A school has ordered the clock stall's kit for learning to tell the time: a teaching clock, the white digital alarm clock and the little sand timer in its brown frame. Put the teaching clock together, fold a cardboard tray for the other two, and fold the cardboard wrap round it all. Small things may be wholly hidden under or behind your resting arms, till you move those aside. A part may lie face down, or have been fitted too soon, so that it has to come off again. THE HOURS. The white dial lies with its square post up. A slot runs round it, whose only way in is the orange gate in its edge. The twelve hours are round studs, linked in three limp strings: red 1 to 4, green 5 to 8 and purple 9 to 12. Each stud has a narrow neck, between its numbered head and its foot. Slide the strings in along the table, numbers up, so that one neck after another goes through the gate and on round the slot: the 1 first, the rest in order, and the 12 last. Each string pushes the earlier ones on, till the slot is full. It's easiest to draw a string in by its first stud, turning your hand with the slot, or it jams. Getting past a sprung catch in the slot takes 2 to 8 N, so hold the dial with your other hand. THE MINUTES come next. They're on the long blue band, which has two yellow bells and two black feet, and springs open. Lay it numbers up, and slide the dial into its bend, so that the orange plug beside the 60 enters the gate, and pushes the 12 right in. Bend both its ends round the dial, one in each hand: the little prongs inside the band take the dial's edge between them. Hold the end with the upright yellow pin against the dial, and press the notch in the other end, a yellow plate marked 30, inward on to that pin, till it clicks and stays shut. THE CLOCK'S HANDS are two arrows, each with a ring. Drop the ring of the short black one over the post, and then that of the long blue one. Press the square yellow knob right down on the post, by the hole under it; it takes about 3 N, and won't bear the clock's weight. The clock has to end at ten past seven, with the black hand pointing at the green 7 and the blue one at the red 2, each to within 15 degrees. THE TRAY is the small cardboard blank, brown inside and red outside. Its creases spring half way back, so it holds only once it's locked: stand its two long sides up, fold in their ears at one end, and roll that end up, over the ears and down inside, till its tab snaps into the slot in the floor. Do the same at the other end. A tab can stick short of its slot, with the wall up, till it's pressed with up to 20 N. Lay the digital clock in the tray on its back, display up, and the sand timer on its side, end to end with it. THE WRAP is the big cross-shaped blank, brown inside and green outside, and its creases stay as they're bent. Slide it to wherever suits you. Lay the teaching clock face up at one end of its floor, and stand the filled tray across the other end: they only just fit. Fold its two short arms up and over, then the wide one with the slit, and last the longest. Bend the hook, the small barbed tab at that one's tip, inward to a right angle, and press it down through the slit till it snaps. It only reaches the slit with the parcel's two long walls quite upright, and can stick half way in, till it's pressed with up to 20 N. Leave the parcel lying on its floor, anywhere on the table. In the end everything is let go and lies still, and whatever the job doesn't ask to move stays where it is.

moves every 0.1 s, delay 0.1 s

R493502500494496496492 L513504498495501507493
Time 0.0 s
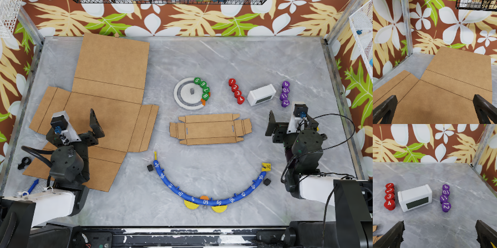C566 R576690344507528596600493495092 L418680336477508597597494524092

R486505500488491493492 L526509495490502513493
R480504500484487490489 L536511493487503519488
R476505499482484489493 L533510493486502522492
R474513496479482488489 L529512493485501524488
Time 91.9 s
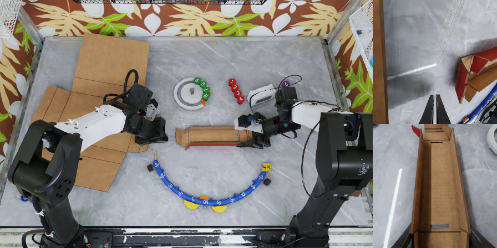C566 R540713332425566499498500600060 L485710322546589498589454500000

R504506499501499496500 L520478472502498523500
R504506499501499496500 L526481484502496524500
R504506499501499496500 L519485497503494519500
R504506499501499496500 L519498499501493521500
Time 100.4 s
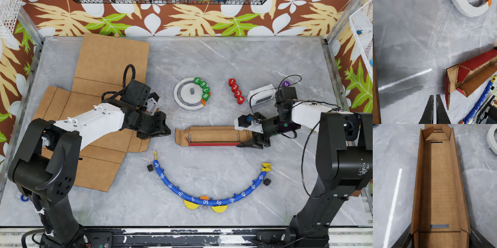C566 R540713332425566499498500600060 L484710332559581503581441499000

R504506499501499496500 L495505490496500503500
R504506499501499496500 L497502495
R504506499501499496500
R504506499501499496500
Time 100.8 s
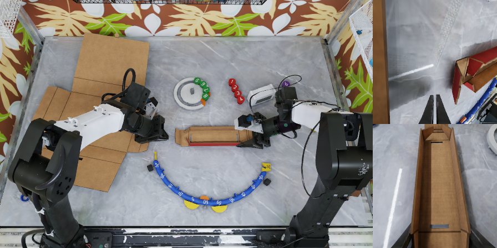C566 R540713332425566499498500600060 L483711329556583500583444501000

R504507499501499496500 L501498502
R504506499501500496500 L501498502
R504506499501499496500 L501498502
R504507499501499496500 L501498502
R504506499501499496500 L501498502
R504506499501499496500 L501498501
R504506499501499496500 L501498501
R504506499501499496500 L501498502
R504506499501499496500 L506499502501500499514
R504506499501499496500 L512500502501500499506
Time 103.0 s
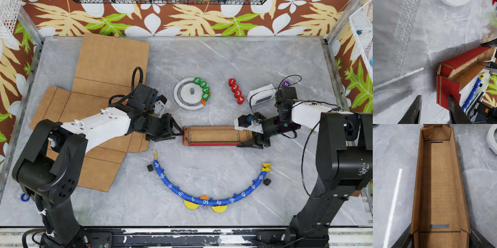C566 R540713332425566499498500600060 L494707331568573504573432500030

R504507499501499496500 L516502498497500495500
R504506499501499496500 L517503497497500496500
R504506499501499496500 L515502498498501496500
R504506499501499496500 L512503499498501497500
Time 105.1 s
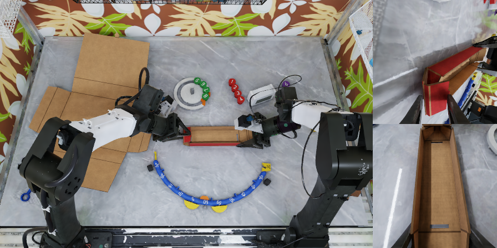C566 R540713332425566499498500600060 L499708331572570501570428501023

R504506499501499496500 L506500500500500495500
R504506499501499496500 L509501499500500497500
R504506499501499496500 L510501500500500499500
R504507499501499496500 L509500500
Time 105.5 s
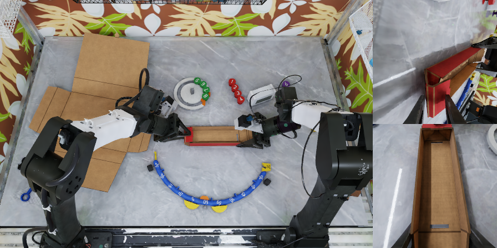C566 R540713332425566499498500600060 L500708331573568501568427502022

R504507499501499496500 L508500500501500506500
R504506499501499496500 L508500500501500512500
R504506499501499496500 L507500500501500511500
R504506499501499496500 L505501500501500507500
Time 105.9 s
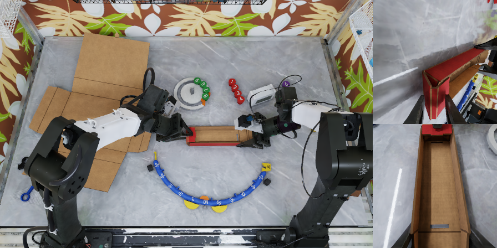C566 R540713332425566499498500600060 L502708331568574501574432502022

R504506499501499496500 L501501500501500503500
R504506499501499496500
R504507499501499496500
R504506499501499496500
R504506499501499496500
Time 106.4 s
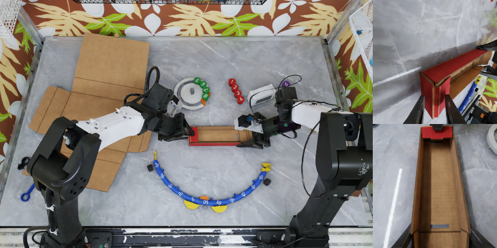C566 R540713332425566499498500600060 L502708331566575501575434502022

R504506499501499496500
R504506499501499496500
R504507499501499496500
R504506499501499496500
R504506499501499496500
R504506499501499496500
R504506499501499496500 L501502500500500508500
R504506499501499496500 L501503500500500515500
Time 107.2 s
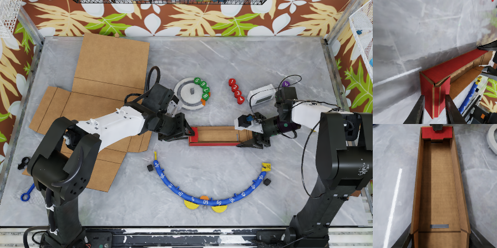C566 R540713332425566499498500600060 L503708331563578501578437502022

R504507499501499496500 L501504500500500521500
R504506499501499496500 L500504500500500523500
R504506499501499496500 L499505499501500524500
R504507499501499496500 L499505499500500523500
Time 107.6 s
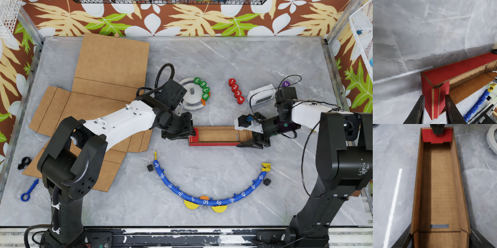C566 R540713332425566499498500600060 L503709331545589501589455502022

R504507499501499496500 L498505499500500523500
R504506499501499496500 L498505499499499523500
R504506499501499496500 L497506499500499521500
R504507499501499496500 L497506499500498518500
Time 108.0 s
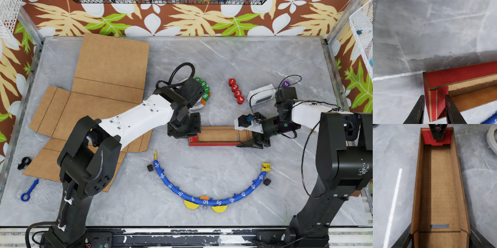C566 R540713332425566499498500600060 L503710331522598501598478500022

R504506499501499496500 L496507499500498516500
R504506499501499496500 L496507499499498516500
R504506499501499496500 L496508499499498514500
R504506499501499496500 L496510499499497512500
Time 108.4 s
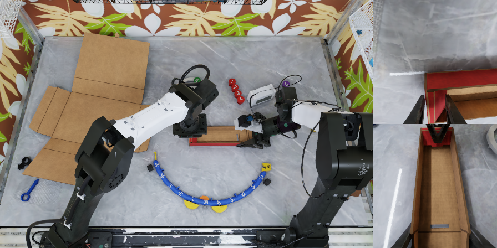C566 R540713332425566499498500600060 L503711331505600501600495499022

R504506499501499496500 L496509498499497507500
R504506499501499496500 L496507498498497504500
R504506499501499496500 L495505498498498502493
R504506499501499496500 L493504498498498502493
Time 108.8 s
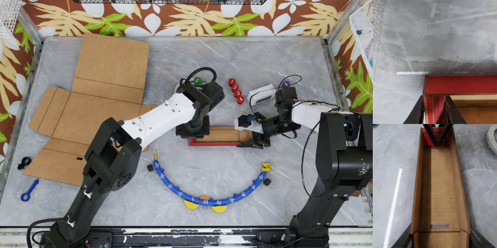C566 R540713332425566499498500600060 L503712331500600502600500500020

R504507499501499496500 L493504498498498501490
R504506499501499496500 L493504498498498500493
R504506499501499496500 L494504498498498499486
R504506499501499496500 L496504498498498499489
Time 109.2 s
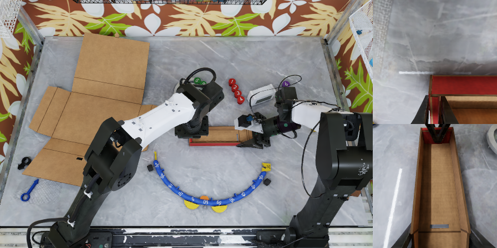C566 R540713332425566499498500600060 L502712331497600502600503501008

R504506499501499496500 L498503498498498498493
R504506499501499496500 L498503498498498498493
R504506499501499496500 L498503498498498498493
R504506499501499496500 L498503498498499498493
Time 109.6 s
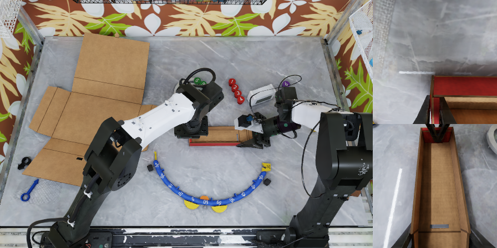C566 R540713332425566499498500600060 L502712331498600502600502501008

R504506499501499496500 L498502498498499499493
R504506499501499496500 L498502498
R504506499501499496500 L498502498
R504506499501499496500 L499502497
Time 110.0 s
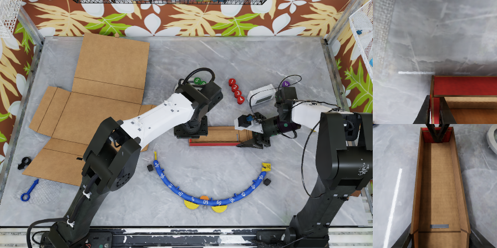C566 R540713332425566499498500600060 L502712331499600502600501501008

R504506499501499496500 L499502497
R504506499501499496500 L499502497
R504507499501499496500 L499502497
R504507499501499496500 L499502497
R504507499501499496500 L499502497
R504506499501499496500 L499502497
R504506499501499496500 L499502497
R504506499501499496518 L500502498
R504506499501499496518 L500501500
R504507498500499496512
R504508493498499496500
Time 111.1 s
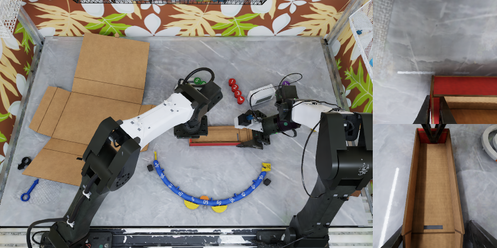C566 R540712334425566501498496600077 L502712331499600502600501501008

R504502492498499496500
R504496492498499496500
R507495492498500489500 L498501500
R511495493498500483500 L497501500
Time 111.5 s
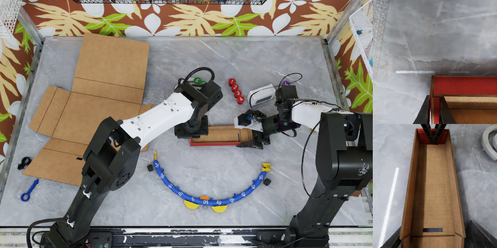C566 R540712334426568501498495600077 L503712331500600501600500501008

R514494493497501478500 L497501500
R517493494497502477500 L498501501
R518492496497503477500 L498501501
R519491497498503477500 L498501501
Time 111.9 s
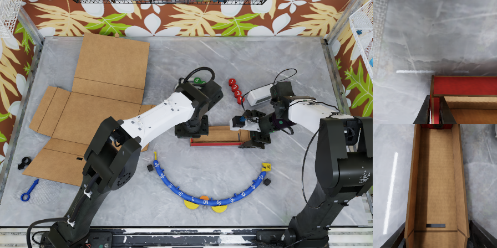C566 R542713333443582500495497600077 L503712331500600500600500501008

R519489498498504477500 L498501501
R519487498499504477500 L498501501
R515487499499504484500 L498501501
R511487499499504491500 L499501500
